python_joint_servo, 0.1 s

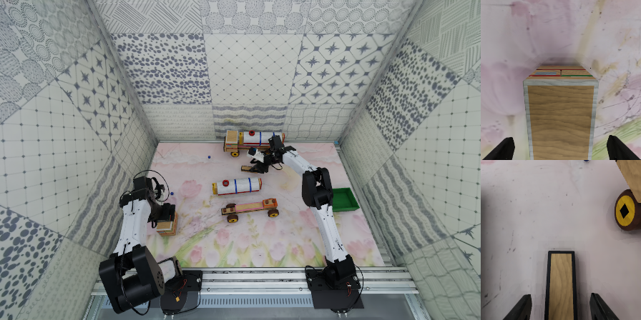R joints 17 149 127 -39 -43 -52, 532 -14 43, 13 76 -64, 99 -17 1, 50. L joints 21 70 51 -61 2 16, 216 379 106, 17 2 -98, 7 -100 0, 80. Camera -112 59 894, 63 -1 -78, -1 -100 0
right.servo_j([0.305, 2.598, 2.218, -0.683, -0.751, -0.904])
right.gripper.move(0.050)
left.servo_j([0.362, 1.216, 0.898, -1.060, 0.028, 0.276])
left.gripper.move(0.080)

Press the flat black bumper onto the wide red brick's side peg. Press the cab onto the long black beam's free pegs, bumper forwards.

right.gripper.move(0.049)
left.gripper.move(0.081)
